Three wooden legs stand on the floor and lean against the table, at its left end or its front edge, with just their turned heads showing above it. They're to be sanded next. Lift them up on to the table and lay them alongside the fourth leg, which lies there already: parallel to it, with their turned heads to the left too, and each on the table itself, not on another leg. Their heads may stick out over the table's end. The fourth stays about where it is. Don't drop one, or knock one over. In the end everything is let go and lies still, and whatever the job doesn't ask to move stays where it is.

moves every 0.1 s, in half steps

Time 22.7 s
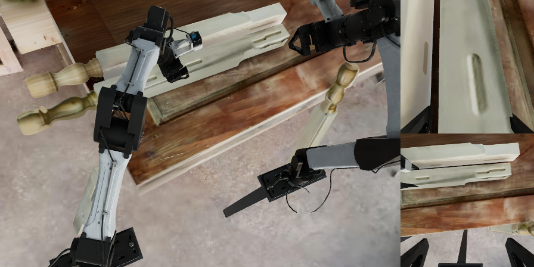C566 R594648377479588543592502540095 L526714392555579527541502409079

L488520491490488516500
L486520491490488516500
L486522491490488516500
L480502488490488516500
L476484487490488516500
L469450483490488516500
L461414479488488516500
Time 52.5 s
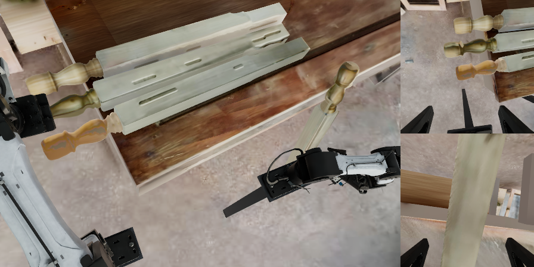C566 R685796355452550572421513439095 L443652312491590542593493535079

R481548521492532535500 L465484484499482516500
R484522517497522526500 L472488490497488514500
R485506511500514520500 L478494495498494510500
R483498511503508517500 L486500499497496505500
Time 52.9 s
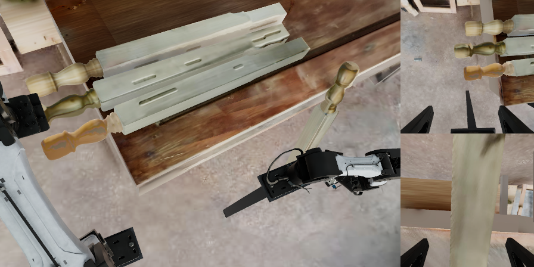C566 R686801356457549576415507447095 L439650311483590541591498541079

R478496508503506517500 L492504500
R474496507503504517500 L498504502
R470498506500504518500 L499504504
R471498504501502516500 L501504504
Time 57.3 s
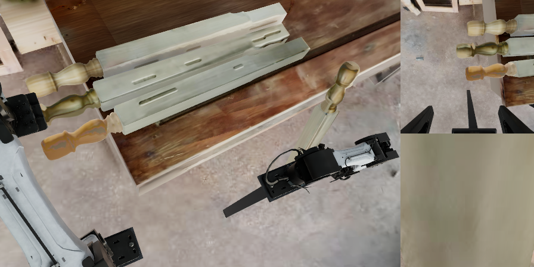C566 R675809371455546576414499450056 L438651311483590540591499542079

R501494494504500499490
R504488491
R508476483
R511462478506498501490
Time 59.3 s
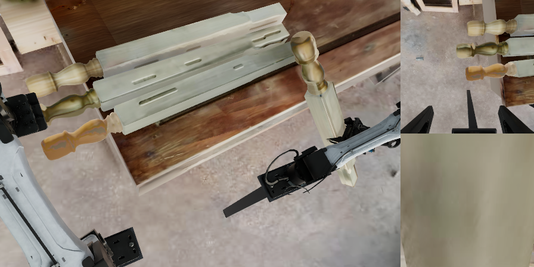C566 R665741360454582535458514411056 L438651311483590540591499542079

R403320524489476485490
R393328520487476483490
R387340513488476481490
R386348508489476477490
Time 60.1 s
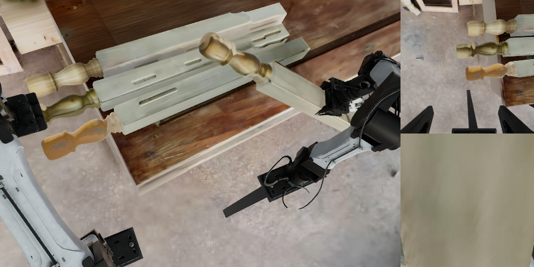C566 R634709367474596509495508400056 L438651311483590540591499542079

R405380478500480461490
R411382477504480460490
R417384476509480459490
R422384481515478458490
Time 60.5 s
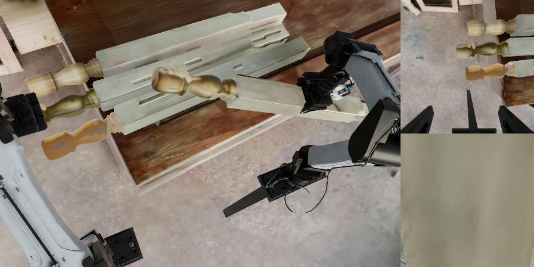C566 R611698361491600496519498402056 L438651311483590540591499542079

R423392488523478460490
R424400492526478463490
R414416502528480467490
R407430513527484471490
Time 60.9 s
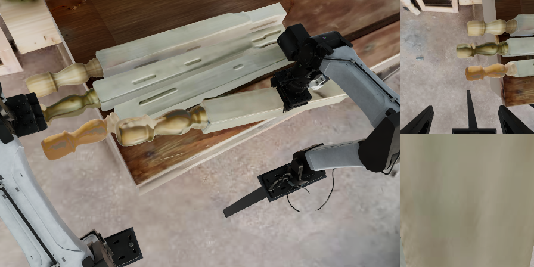C566 R591692356506600497541495409056 L438651311483590540591499542079

R396458529526490475490
R389478540527494479490
R399494544530500486490
R410498546531502490490
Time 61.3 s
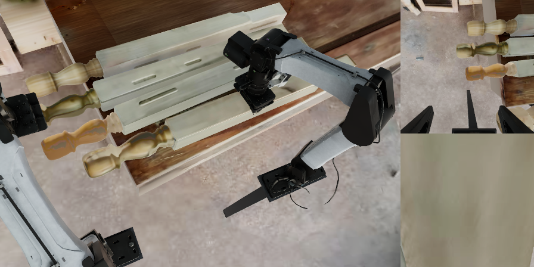C566 R573697356517599496550489414056 L438651311483590540591499542079

R437494544532504495490
R456488542529504496490
R481476539529504498490
R496468538527502498490
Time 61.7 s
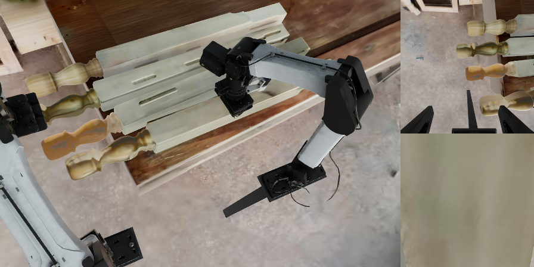C566 R561707357518598498549490413056 L438651311483590540591499542079

R507454536527502498490
R513450534526500495490
R520448529524498493490
R521448527522498492490
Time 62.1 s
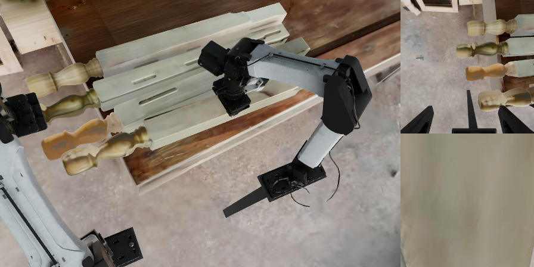C566 R560708358516599500547492412056 L438651311483590540591499542079

R523448527522498492490
R521448527522498492490
R521448525520498494490
R518450522519498496490
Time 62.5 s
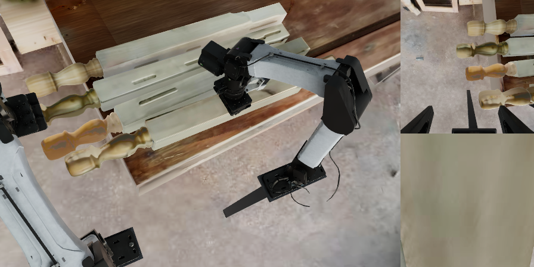C566 R561707358519598502548493412056 L438651311483590540591499542079

R512454521517498497490
R506464518515498499490
R503482513508498500490
R500500508
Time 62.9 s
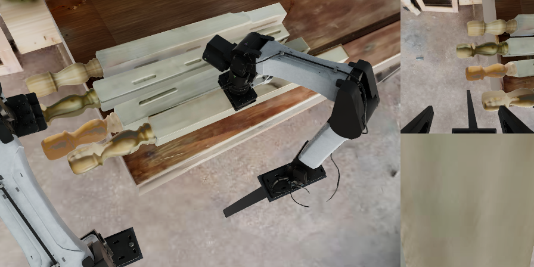C566 R563700361519598509548499412056 L438651311483590540591499542079

R499508504
R497508503
R497508503
R497508503
R497508503
R497508503
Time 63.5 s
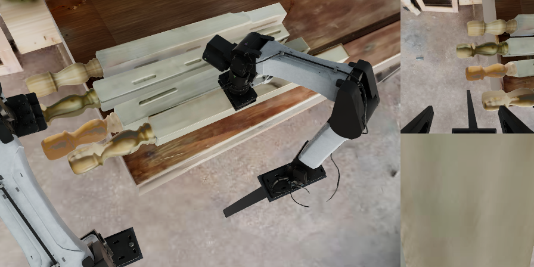C566 R563700361519598510548499412056 L438651311483590540591499542079

R498508502
R500506500
R502506498
R502506498
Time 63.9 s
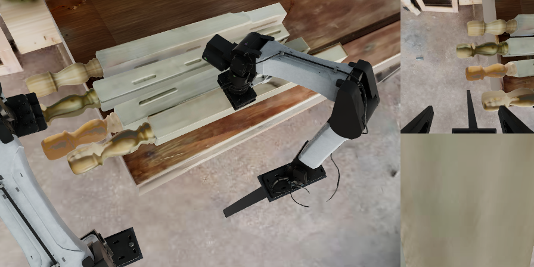C566 R562700361518598510549500413056 L438651311483590540591499542079

R503506497
R503518497
R502528498499502496490
R502544498
R502552498501502494490
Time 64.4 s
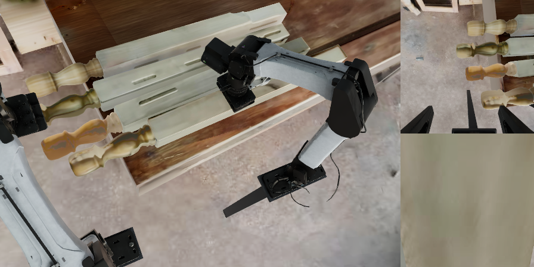C566 R562704361520598509549499413056 L438651311483590540591499542079

R500552500
R500546502
R497540503
R497538503
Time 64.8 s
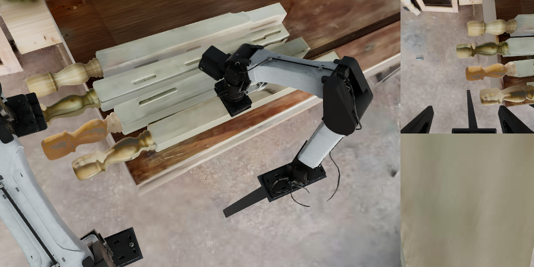C566 R563711361520597510549498413056 L438651311483590540591499542079

R498534502
R500532500
R502530498
R502528498
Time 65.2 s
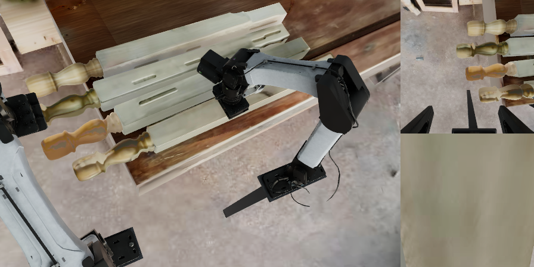C566 R562716361520598510549499413056 L438651311483590540591499542079

R503526497
R503526497
R503518497
R503512497
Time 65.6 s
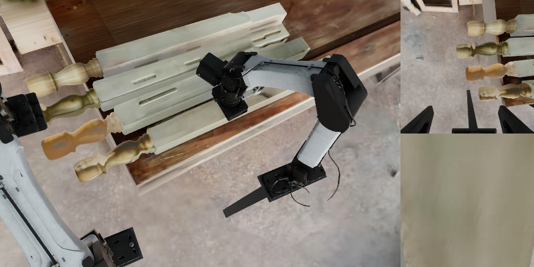C566 R562718362520597511549499413056 L438651311483590540591499542079

R501508496
R501508496
R501508494
R501508494
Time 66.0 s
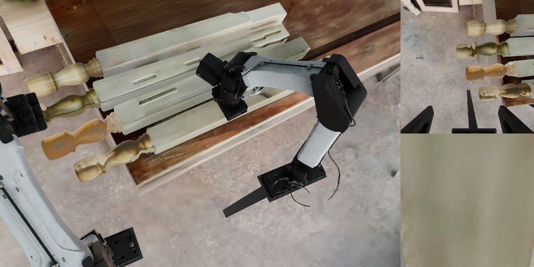C566 R562719362520597511549500413056 L438651311483590540591499542079

R501506494
R501504494
R501504496
R501504496
R501504496
R501504496
R501504496
R501504496
R501502496
R501502496
R503504497
R501502496
R501506496
R503510497
R501514496
R503516497
R503516497498502500525
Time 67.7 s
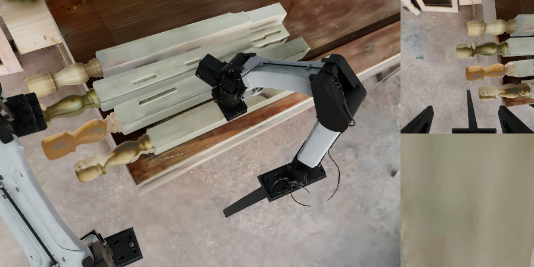C566 R562719361521597511549500413056 L438651311483590540591499542079

R503516497498502500525
R503516497498500500522
R501518494496496501500
R501518494494494501500
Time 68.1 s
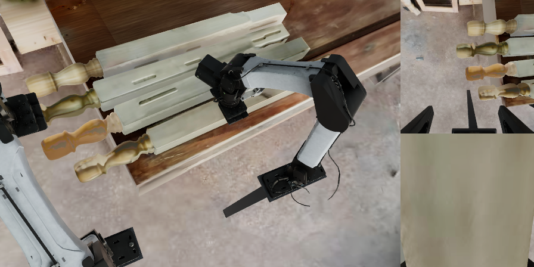C566 R563719362522597513546501411080 L438651311483590540591499542079

R499516494494494501500
R499498496494494501500
R499482496494494501500
R499452496494496501500
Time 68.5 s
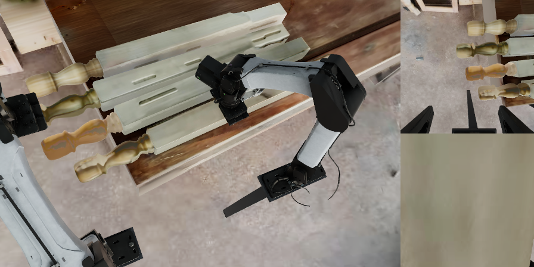C566 R563719362522597513547501412080 L438651311483590540591499542079

R497422495495498503500
R500386500497498505500
R509362498497496505500
R528354492495494505500
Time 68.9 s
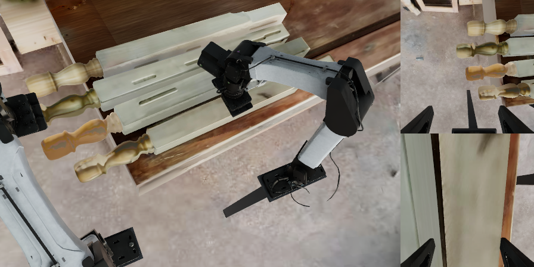C566 R561704363519597514549503413080 L438651311483590540591499542079

R548358486493492503500
R553388481492494498500
R543412481493496496500
R526452495491500494500
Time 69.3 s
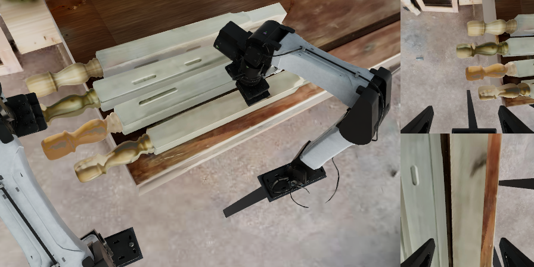C566 R566688363518597515550504414080 L438651311483590540591499542079

R514476511491504494500
R507490514493504494500
R505496507493502496500
R504494501
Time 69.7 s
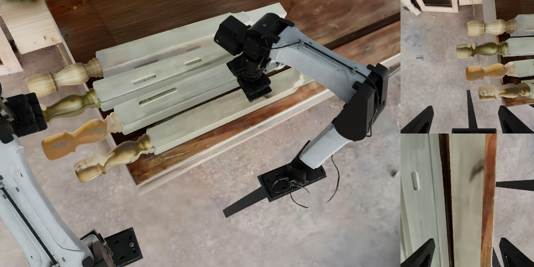C566 R567687364521597512549500413080 L438651311483590540591499542079

R504490501
R502490500
R500490500
R500494500
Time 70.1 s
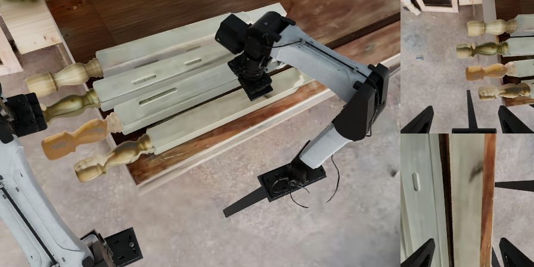C566 R568686364521597512549500413080 L438651311483590540591499542079

hold
hold
hold
hold
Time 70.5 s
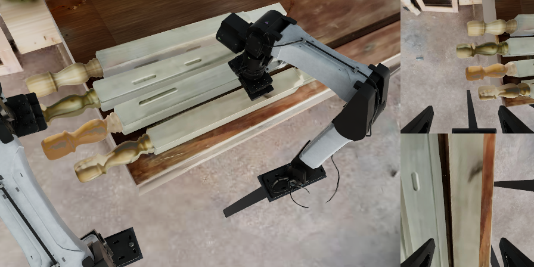C566 R568685364521597511549499413080 L438651311483590540591499542079

hold
hold
hold
hold
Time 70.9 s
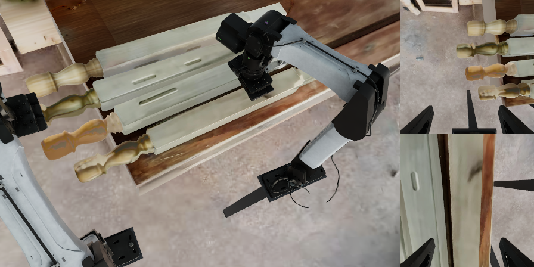C566 R568685364521597510549499413080 L438651311483590540591499542079

hold
hold
hold
hold
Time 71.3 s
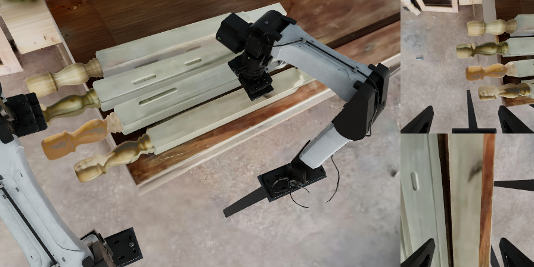C566 R568685364521597510549499413080 L438651311483590540591499542079

hold
hold
hold
hold
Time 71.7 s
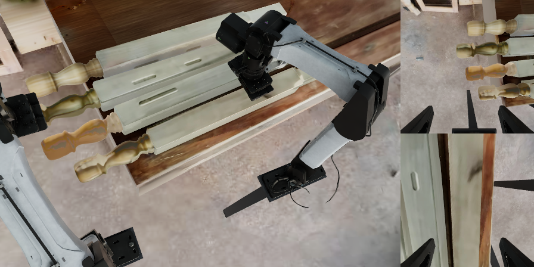C566 R568685364521597510549499413080 L438651311483590540591499542079

done
